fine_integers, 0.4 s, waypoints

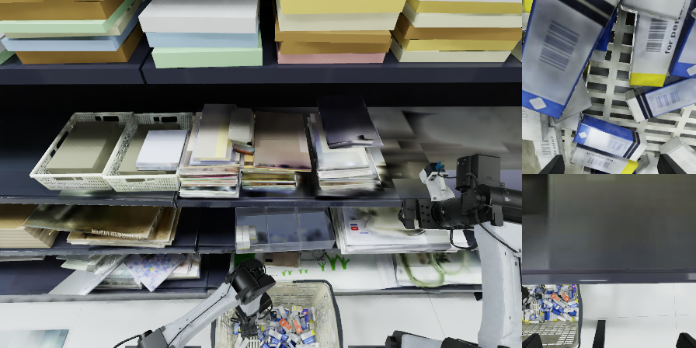R 272 -360 298, 46 0 -89, -2 -100 0, 95. L 176 94 -391, 3 2 -100, -99 -15 -3, 68. Camera -83 35 882, 65 0 -76, 0 -100 0
27225,-35962,29803,-30506,271,-7477,9460,17554,9359,-39095,-23557,20311,-140,6770

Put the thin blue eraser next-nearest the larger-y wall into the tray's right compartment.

27223,-35959,29804,-30506,270,-7476,9460,16607,10883,-39694,-23546,20191,635,6686
